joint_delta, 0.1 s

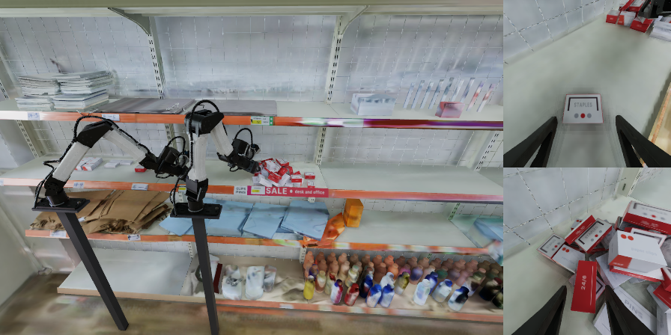R joints -31 101 34 31 9 6, 341 -548 50, 60 -55 -58, -67 -75 1, 53. L joints -66 134 82 16 -16 -11, 282 -212 29, 57 -60 -56, -73 -69 0, 79. Camera -758 -599 666, 87 6 -49, 7 -100 0

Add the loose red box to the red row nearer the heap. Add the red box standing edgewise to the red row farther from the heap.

R500500500500500500501 L506514514487504502501
